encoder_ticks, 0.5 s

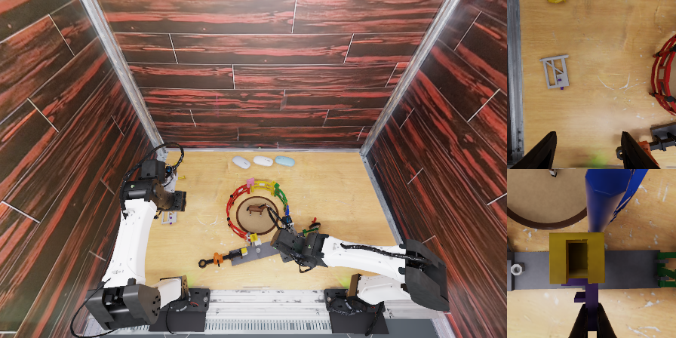R joints 66 79 45 -39 21 47, 165 -84 84, 43 10 -90, 25 -97 2, 10. L joints 7 71 75 -71 3 6, 264 331 235, 38 0 -93, 0 -100 0, 59. Camera -114 51 911, 62 0 -78, 0 -100 0
2794,2943,2559,1604,2283,2585,10,2126,2853,2902,1235,2077,2118,59

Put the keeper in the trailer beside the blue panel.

2792,2942,2566,1604,2283,2582,0,2126,2853,2902,1235,2077,2118,60
